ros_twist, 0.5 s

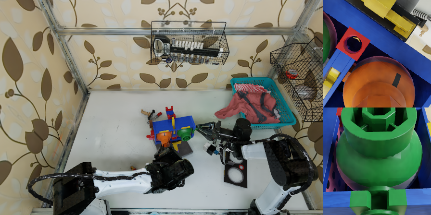R 353 -103 160, 33 94 -4, 9 1 100, 16. L 259 49 169, 95 4 -32, -22 80 -56, 36. Camera -120 54 893, 63 2 -78, 1 -100 -2

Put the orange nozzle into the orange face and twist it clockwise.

right_twist: {linear: {x: 0.000, y: 0.000, z: 0.000}, angular: {x: 0.00, y: 0.00, z: 0.00}}
right_gripper: {position: 0.013}
left_twist: {linear: {x: 0.000, y: 0.000, z: 0.000}, angular: {x: 0.01, y: 0.00, z: -0.01}}
left_gripper: {position: 0.000}
